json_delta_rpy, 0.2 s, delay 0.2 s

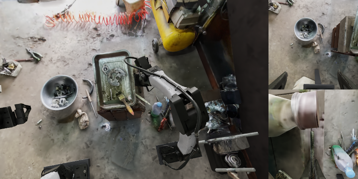R 414 -156 346, 24 14 -96, -11 -98 -17, 6. L 275 338 643, 48 1 -88, 0 -100 -1, 92. Camera 109 -66 1156, 31 -6 -95, -18 -98 0

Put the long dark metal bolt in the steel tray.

{"right": {"position": {"x": -2.1, "y": 5.3, "z": 39.5}, "rotation": {"roll": -1.0, "pitch": -1.3, "yaw": 0.3}, "grip": 0.00}}
